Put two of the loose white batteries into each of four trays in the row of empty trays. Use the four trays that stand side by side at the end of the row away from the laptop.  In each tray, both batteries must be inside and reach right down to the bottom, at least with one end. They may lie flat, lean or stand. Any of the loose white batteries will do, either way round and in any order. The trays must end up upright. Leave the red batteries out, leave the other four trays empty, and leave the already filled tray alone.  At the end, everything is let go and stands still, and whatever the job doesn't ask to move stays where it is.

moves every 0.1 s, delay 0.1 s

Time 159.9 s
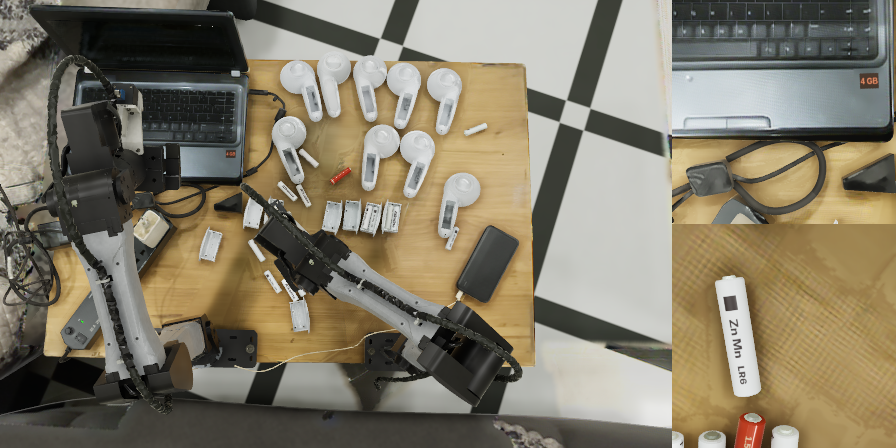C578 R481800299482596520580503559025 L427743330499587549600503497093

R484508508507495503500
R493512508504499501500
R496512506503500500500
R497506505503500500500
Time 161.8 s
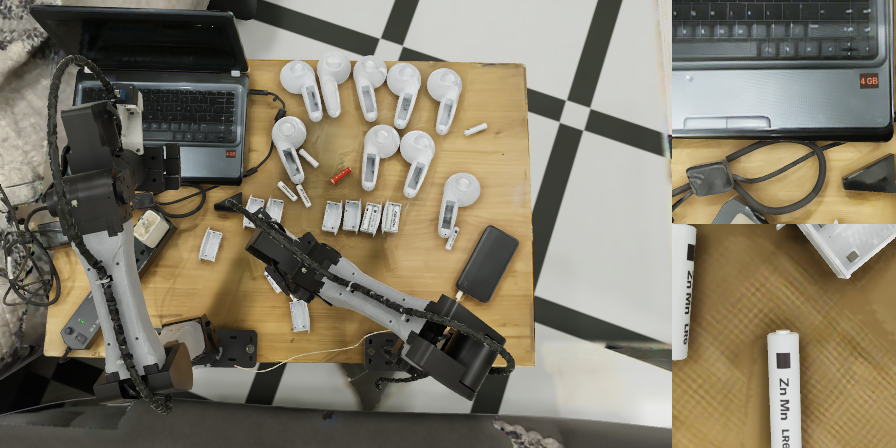C578 R477804300478594525576500565025 L427743330499587549600503497093

R497519504
R496516505499498501500
R494512505500498502500
R494509505500499503500
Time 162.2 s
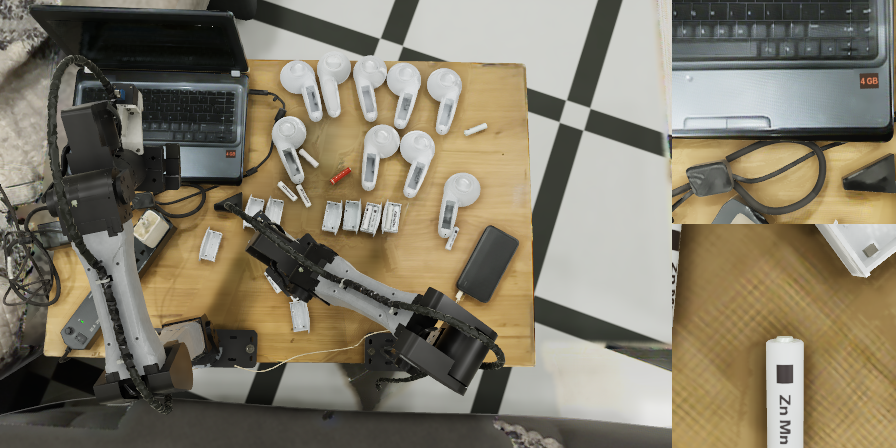C578 R477810300480595524574499567025 L427743330499587549600503497093

R495509505
R496509504
R496509504
R496508503
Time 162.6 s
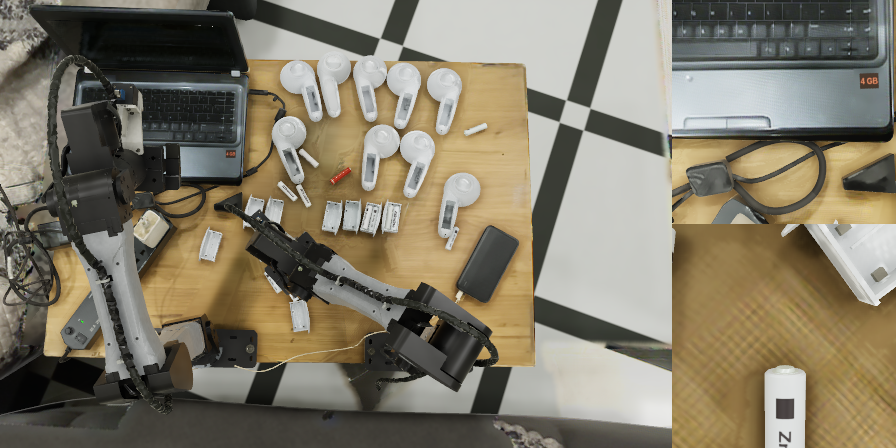C578 R476812302479594525574499568025 L427743330499587549600503497093

R497507503
R498505503
R499503502
R499502501
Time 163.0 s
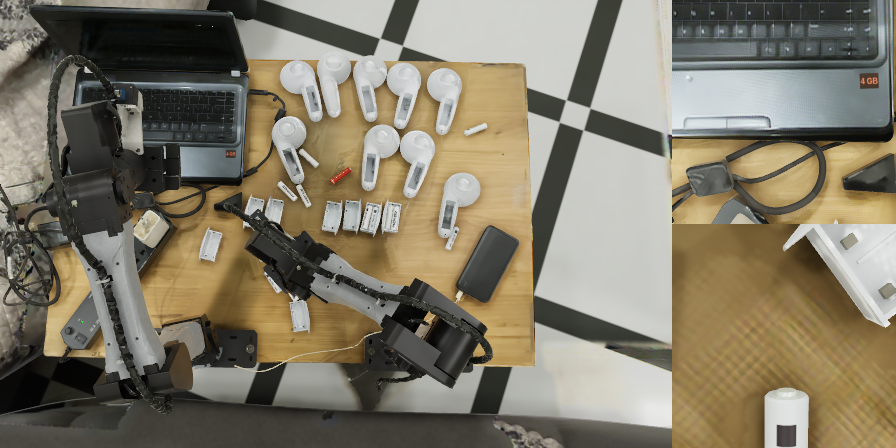C578 R475814302478594525574499568025 L427743330499587549600503497093

R500502500
R500502500
R500502500
R500502499
R499502499
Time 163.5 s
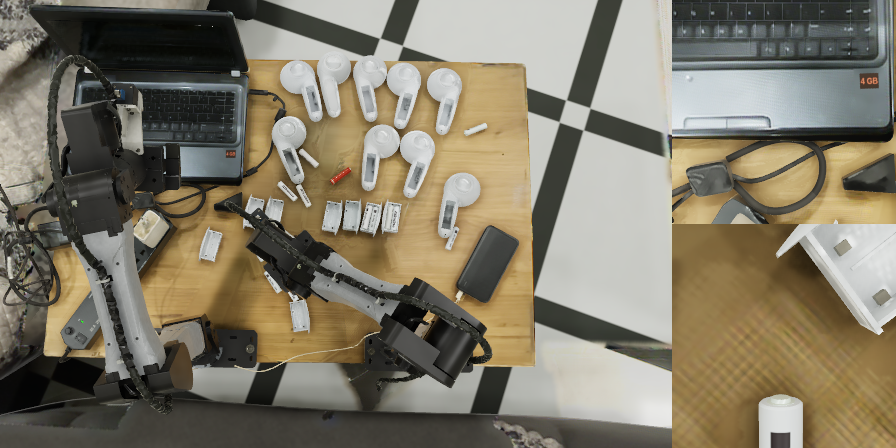C578 R475814303478594525574500567025 L427743330499587549600503497093

hold
hold
hold
hold
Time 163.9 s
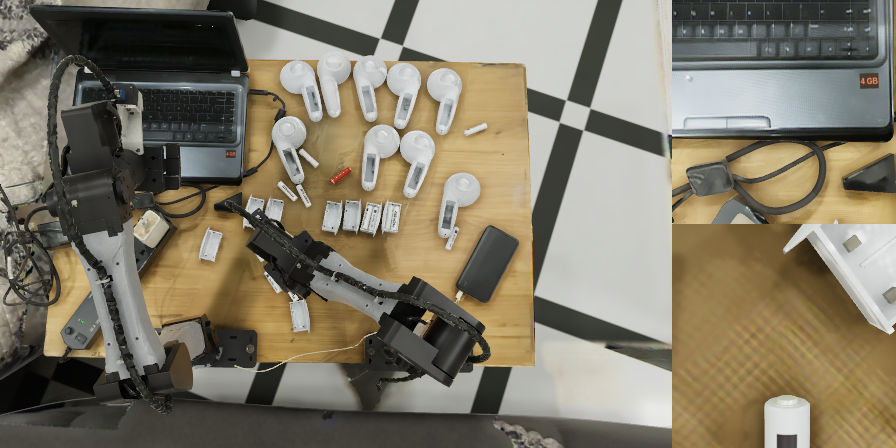C578 R475815302477594524574501568025 L427743330499587549600503497093

hold
R500499500501500499487
R500499500501500499487
R500499500501500499492
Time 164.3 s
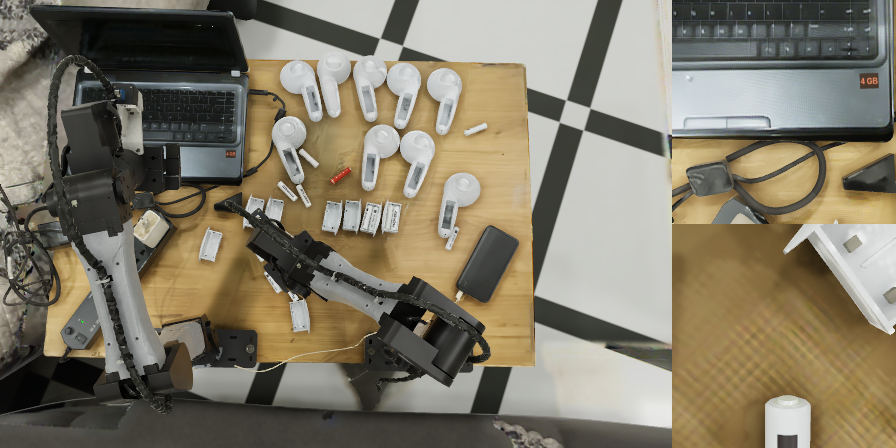C578 R475815302477594524574501568017 L427743330499587549600503497093

hold
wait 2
R501499501500501500494
R501499501500501500494
hold
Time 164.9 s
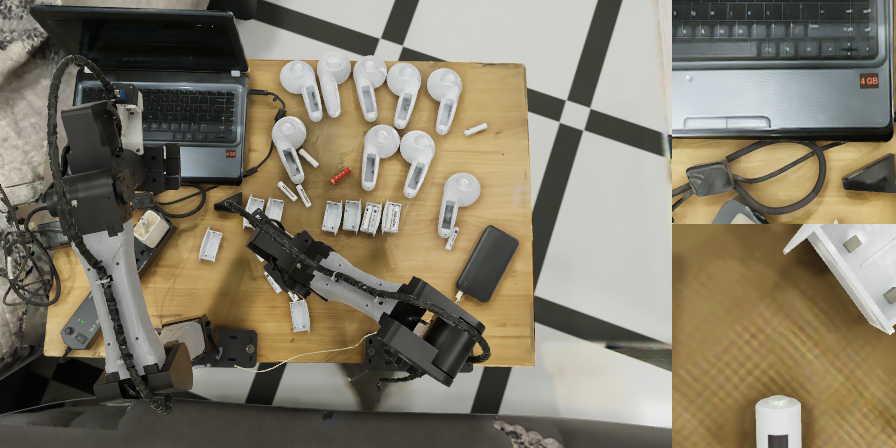C578 R475815302477594524574501568011 L427743330499587549600503497093

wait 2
R501492501500500500505
R501484500
R502476499499501499500
R502469498499501499500
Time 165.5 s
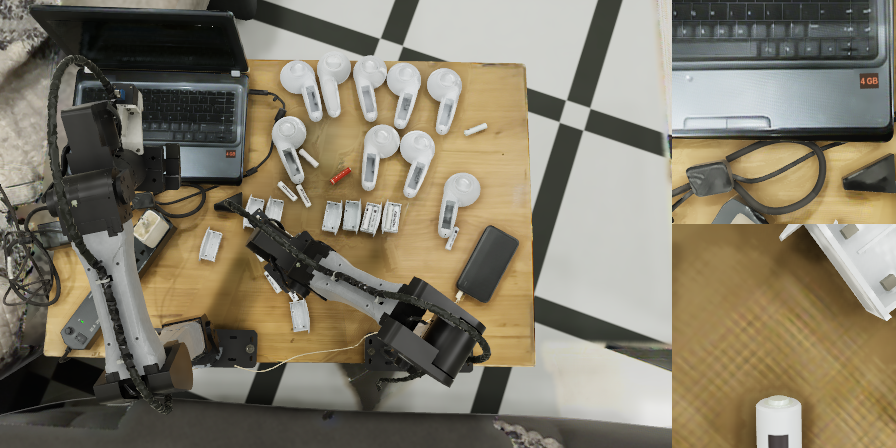C578 R476814302479595523574500567011 L427743330499587549600503497093

R510464500497509499500
R519464501494516499500
R534472504488527497500
R545481507484535495500
